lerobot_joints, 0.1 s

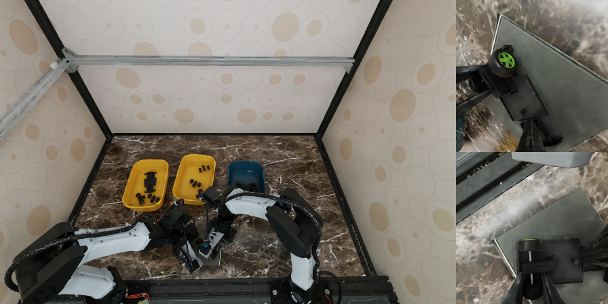R joints 49 109 67 -53 -28 -99, 146 -17 27, -39 26 -88, 55 83 0, 21. L joints -50 81 32 -12 15 102, 160 50 20, 10 -52 -85, -39 76 -51, 0. Camera -116 -44 866, 65 -2 -76, -2 -100 2
{"right_j1.pos": 49.1, "right_j2.pos": 108.6, "right_j3.pos": 67.2, "right_j4.pos": -52.8, "right_j5.pos": -27.5, "right_j6.pos": -98.5, "right_grip.pos": 22, "left_j1.pos": -49.6, "left_j2.pos": 81.4, "left_j3.pos": 31.8, "left_j4.pos": -12.3, "left_j5.pos": 15.1, "left_j6.pos": 102.1, "left_grip.pos": 0}

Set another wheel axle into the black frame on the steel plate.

{"right_j1.pos": 48.7, "right_j2.pos": 108.6, "right_j3.pos": 67.7, "right_j4.pos": -53.3, "right_j5.pos": -27.7, "right_j6.pos": -98.9, "right_grip.pos": 17, "left_j1.pos": -49.5, "left_j2.pos": 82.0, "left_j3.pos": 31.2, "left_j4.pos": -13.7, "left_j5.pos": 14.2, "left_j6.pos": 101.5, "left_grip.pos": 0}
